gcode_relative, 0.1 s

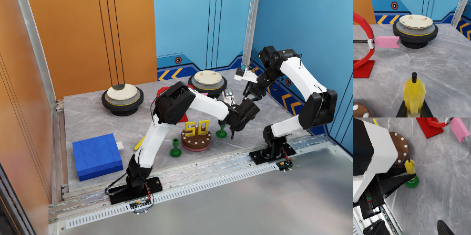R 151 -222 223, 31 49 -81, 84 -54 0, 60. L 189 -151 146, 93 -19 -33, -18 -98 6, 16. Camera -760 404 920, 75 -26 -60, -33 -94 0

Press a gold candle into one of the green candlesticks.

T1 G91 G1 X0.0 Y0.0 Z0.0 A0.0 B0.0 C0.0 S59.7
T2 G91 G1 X0.3 Y-0.8 Z-2.6 A0.3 B0.0 C0.1 S0.0
